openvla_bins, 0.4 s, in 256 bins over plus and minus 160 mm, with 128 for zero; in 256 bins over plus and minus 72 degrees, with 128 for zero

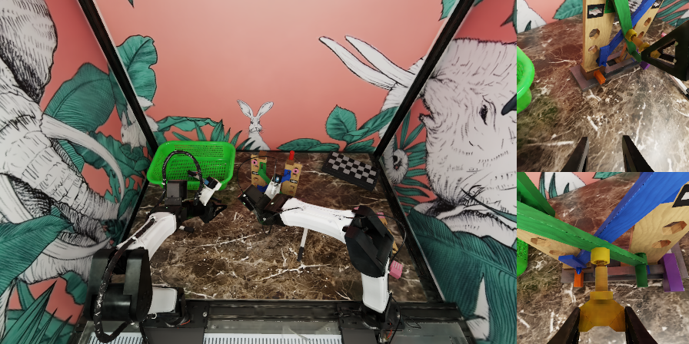R 39 109 878, 9 -12 99, 95 32 -4, 39. L -137 121 849, 69 -1 72, 64 46 -61, 32. Camera 879, 1 -64 -77

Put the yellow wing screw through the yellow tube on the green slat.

128 128 128 128 128 128 0 128 128 128 128 128 128 88
